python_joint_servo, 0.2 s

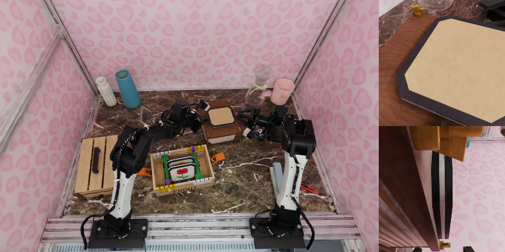R joints -10 139 73 60 -80 -96, 495 -219 86, 34 94 0, 1 0 100, 34. L joints -30 125 82 10 27 16, 465 -45 93, 43 -76 -49, -87 -50 1, 3. Camera -136 20 940, 55 1 -83, -1 -100 -2
right.servo_j([-0.169, 2.427, 1.276, 1.044, -1.399, -1.680])
right.gripper.move(0.034)
left.servo_j([-0.515, 2.181, 1.425, 0.177, 0.471, 0.279])
left.gripper.move(0.003)

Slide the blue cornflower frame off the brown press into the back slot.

left.servo_j([-0.514, 2.188, 1.424, 0.183, 0.455, 0.279])
